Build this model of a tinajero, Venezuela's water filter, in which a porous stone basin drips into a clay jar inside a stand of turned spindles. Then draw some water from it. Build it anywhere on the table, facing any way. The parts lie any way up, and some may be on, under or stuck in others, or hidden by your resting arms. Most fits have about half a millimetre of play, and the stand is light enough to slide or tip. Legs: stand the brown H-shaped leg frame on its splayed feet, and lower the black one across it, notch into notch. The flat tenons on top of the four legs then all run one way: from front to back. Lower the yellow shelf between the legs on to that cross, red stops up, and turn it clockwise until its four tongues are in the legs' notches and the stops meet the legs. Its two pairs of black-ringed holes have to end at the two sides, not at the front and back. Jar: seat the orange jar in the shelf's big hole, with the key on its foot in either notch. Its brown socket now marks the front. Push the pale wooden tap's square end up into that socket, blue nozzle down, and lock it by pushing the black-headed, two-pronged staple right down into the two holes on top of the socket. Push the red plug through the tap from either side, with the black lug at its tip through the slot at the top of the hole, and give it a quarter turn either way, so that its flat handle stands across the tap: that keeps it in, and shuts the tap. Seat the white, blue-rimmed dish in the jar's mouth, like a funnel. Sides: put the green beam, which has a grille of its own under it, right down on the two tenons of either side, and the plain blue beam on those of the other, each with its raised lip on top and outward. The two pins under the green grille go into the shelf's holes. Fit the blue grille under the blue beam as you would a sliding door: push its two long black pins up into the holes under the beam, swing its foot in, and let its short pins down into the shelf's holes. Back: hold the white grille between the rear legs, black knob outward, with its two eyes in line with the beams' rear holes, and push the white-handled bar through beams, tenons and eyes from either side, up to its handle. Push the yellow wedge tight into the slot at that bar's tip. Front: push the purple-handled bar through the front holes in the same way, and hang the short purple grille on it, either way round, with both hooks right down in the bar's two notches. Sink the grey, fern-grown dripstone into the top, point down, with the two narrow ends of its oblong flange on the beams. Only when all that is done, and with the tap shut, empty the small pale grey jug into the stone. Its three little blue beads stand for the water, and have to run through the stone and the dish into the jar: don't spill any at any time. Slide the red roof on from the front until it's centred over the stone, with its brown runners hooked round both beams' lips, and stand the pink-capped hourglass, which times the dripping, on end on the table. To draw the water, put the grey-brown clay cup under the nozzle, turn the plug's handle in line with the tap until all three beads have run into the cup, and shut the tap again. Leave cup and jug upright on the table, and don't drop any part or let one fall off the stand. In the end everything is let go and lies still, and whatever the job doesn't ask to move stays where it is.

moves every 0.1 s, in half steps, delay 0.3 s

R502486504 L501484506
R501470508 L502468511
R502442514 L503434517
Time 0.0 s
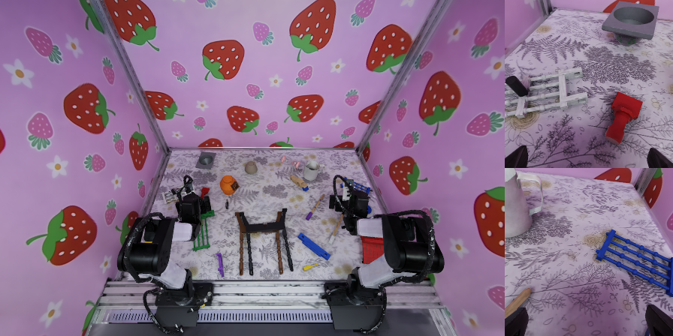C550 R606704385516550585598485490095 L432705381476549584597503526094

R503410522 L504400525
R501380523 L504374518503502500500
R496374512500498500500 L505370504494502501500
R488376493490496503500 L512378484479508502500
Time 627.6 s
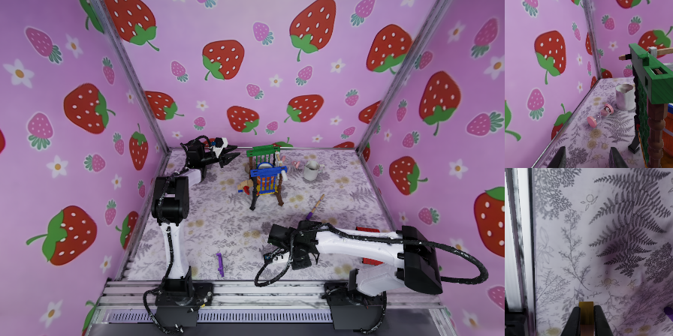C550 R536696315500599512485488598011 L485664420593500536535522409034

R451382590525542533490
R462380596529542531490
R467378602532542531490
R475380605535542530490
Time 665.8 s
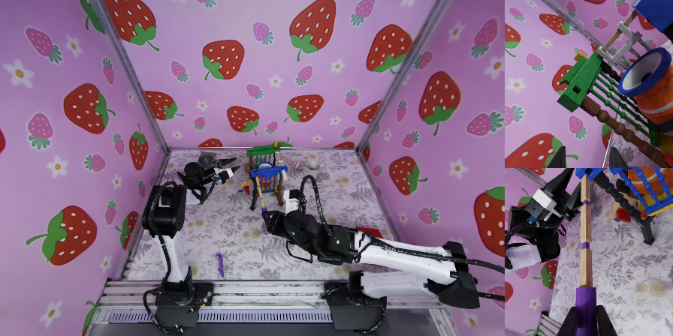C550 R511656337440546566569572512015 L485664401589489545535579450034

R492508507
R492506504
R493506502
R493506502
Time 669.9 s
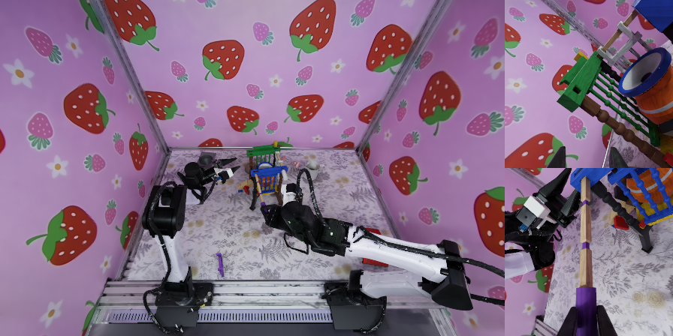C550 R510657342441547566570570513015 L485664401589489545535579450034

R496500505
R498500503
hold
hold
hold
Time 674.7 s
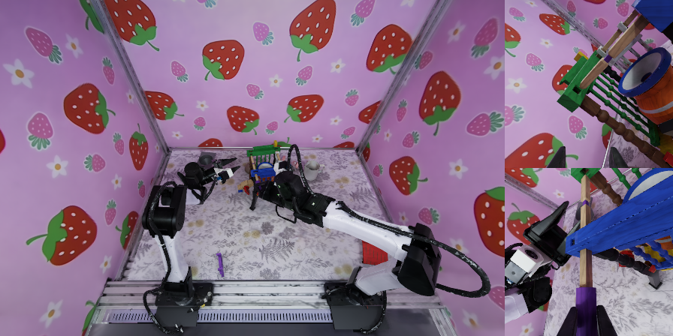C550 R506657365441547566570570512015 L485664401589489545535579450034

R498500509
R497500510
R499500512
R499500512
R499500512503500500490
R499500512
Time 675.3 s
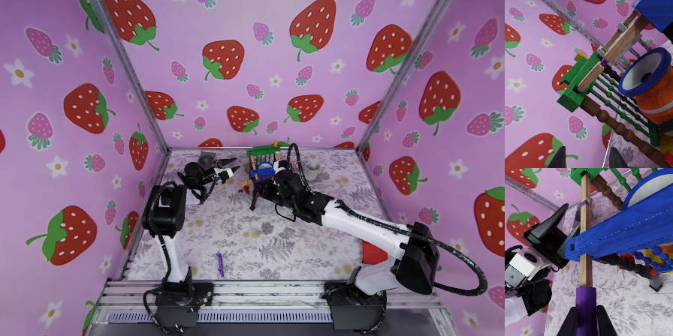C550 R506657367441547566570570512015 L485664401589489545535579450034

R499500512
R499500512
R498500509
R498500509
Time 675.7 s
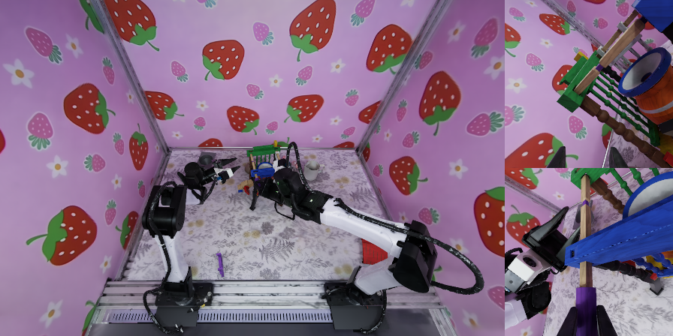C550 R505657369441547566570570512015 L485664401589489545535579450034

R498500506
hold
hold
hold
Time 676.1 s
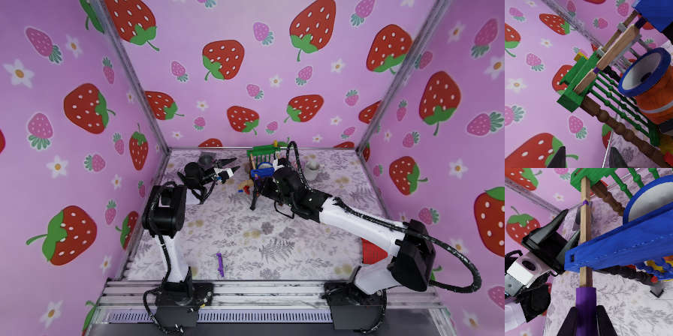C550 R505657370442547566570570512015 L485664401589489545535579450034

R499500504
R498500506
R498500509
R497500510
R498500513
R497500510
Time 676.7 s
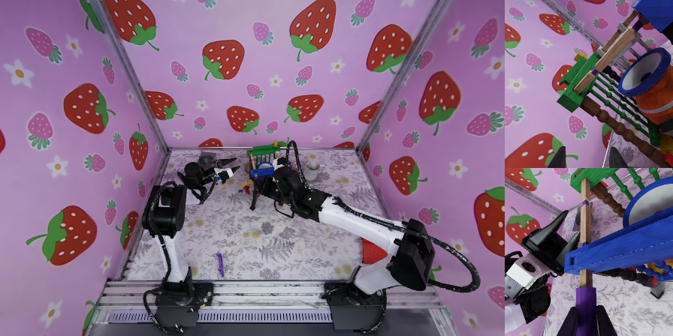C550 R505657370442547566570570512015 L485664401589489545535579450034

R498500509
R498500509
R497500510502500501490
R497500510
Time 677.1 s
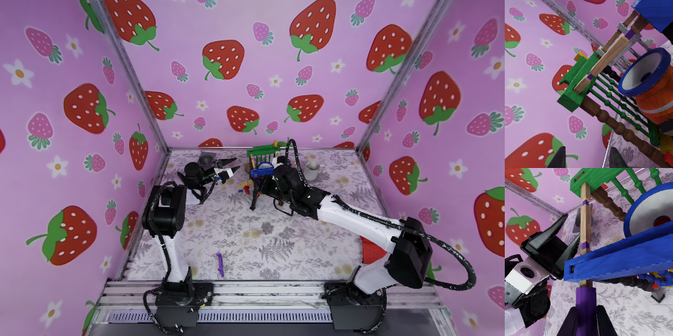C550 R505657372442547566570570512015 L485664401589489545535579450034

R498500506
R498500506
hold
hold
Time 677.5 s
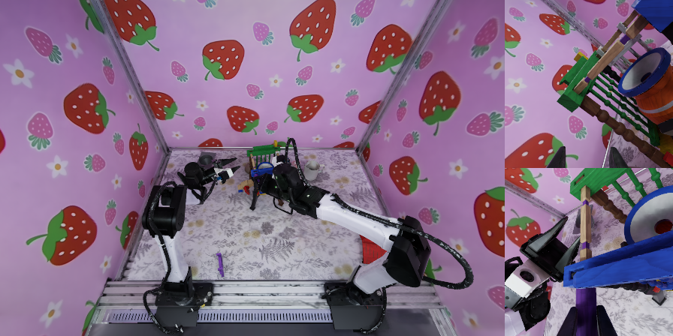C550 R505657373441547566570570512015 L485664401589489545535579450034

hold
R499500504
R498498506
R498498506
R499498504
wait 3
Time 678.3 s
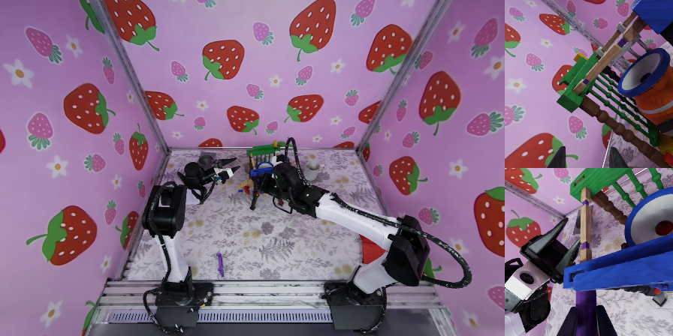C550 R504657374441546566570571512015 L485664401589489545535579450034

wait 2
R502500501
R501502498
R501502498500500500518
R501502498500500500518
R501502498500500500516
R496500489
R490498483
R492500484
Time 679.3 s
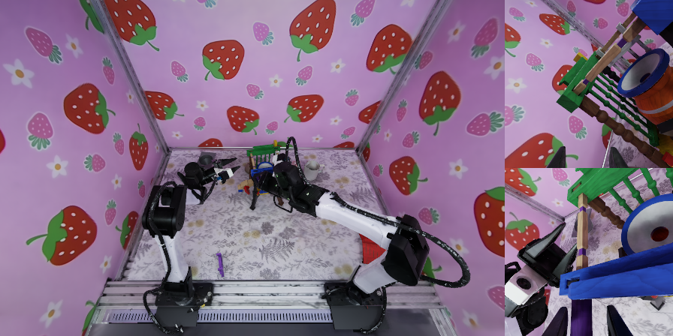C550 R506657376443546568571570512032 L485664401589489545535579450034

R494500488
R494500488
R496500489
R499500492
R502500494
R502500494
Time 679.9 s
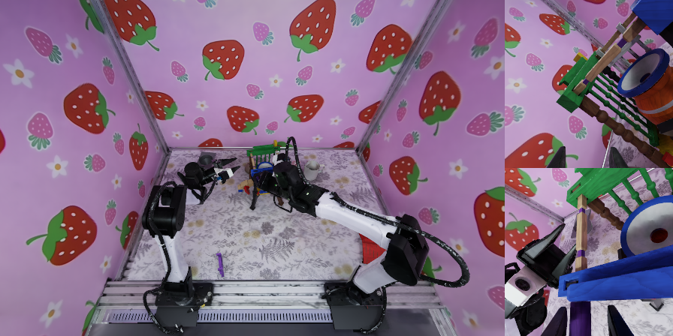C550 R505657375442546567571570513033 L485664401589489545535579450034

R501500496
R502500497
R502500497
R502500497
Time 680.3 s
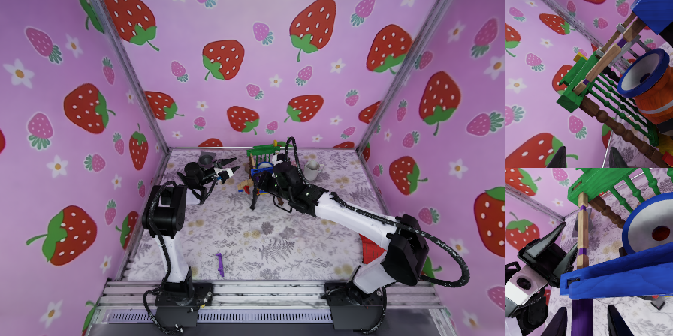C550 R505657375442546567570570512033 L485664401589489545535579450034

R502502497
R504504498
R501506498
R500504500
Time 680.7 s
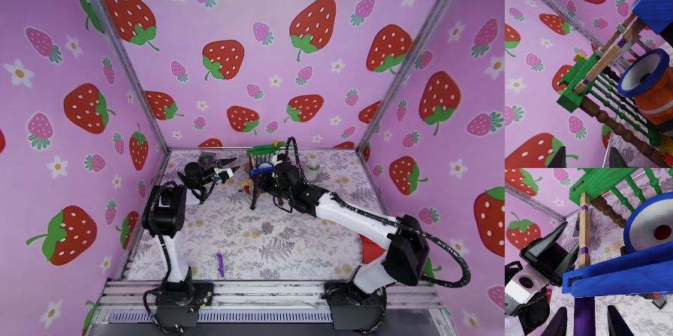C550 R505657375442546567570571512033 L485664401589489545535579450034

hold
hold
R507494488
R513486475
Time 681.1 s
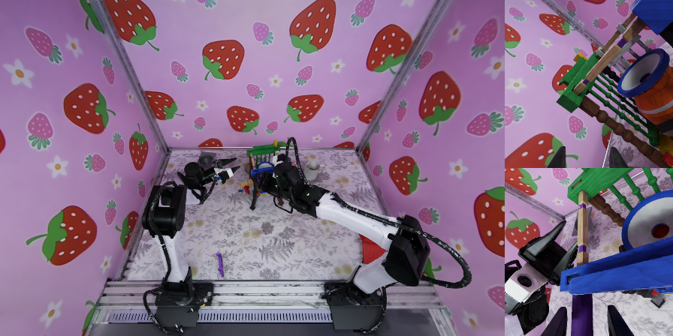C550 R505657374442547567570570512033 L485664401589489545535579450034

R526476462
R535470459
R523480462502494497540
R506498465505486494540
R480522463509472487540
R462536457513462485523
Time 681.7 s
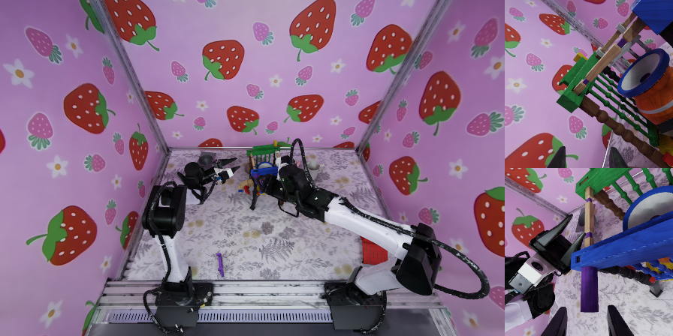C550 R509652368440545566568571514051 L485664401589489545535579450034

R450536453519456484513
R443526453526452489500
R442522455529452491500
R440526456530452490500
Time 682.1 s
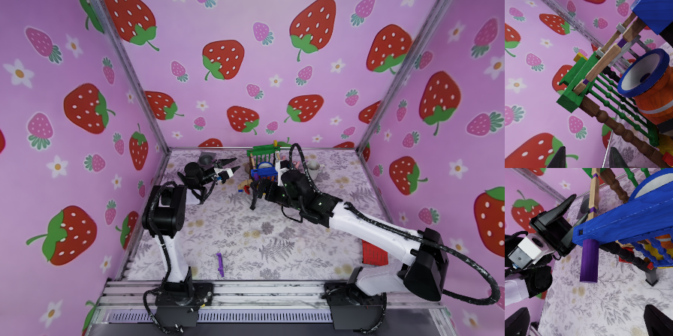C550 R507657361434548558571566525094 L485664401589489545535579450034

R442530455530452490500
R442536455530450490500
R446544452530450490500
R448546452532450491500
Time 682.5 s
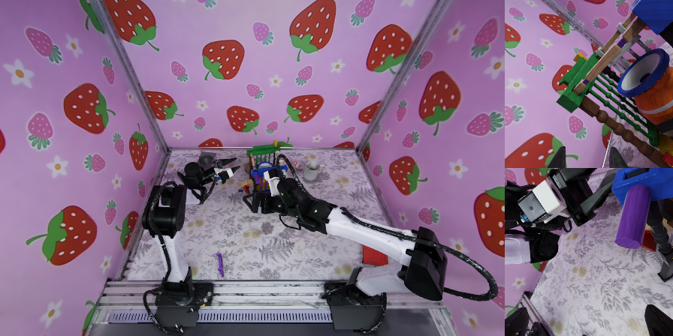C550 R499661353424546547565559548094 L485664401589489545535579450034

R448546449533450492500
R449546448533450492500
R453548446534450495500
R456548445534450495500
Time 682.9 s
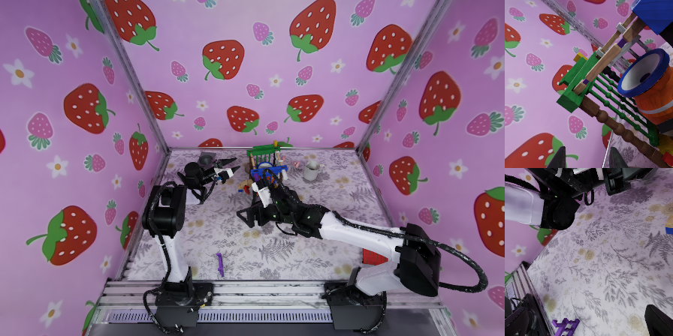C550 R493669344418547533555549568094 L485664401589489545535579450034

R462552444534452495500
R463552443534452498500
R467554441534450498500
R469556440533450499500
